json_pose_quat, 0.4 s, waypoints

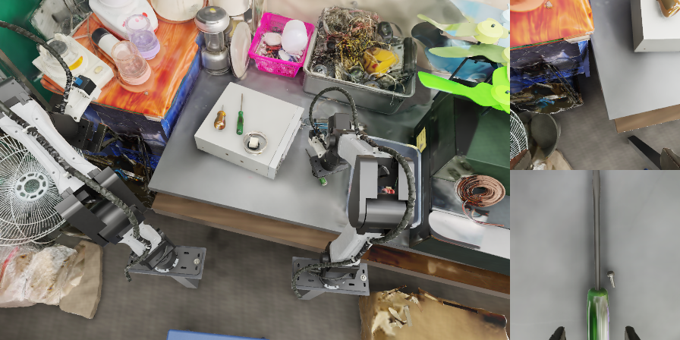R 316 -204 36, 18 8 -98, 44 -90 0, 42. L 236 387 282, 53 -21 -82, -34 -94 2, 92. Camera -156 -18 884, 47 3 -88, 9 -100 2
{"right": {"position": [0.316, -0.204, 0.036], "rotation": [0.020, -0.970, -0.223, -0.096], "gripper": 0.042}, "left": {"position": [0.236, 0.387, 0.282], "rotation": [0.061, 0.941, -0.162, 0.291], "gripper": 0.092}}

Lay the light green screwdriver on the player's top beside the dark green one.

{"right": {"position": [0.318, -0.204, 0.019], "rotation": [0.020, -0.970, -0.222, -0.093]}, "left": {"rotation": [0.061, 0.941, -0.162, 0.292], "gripper": 0.093}}
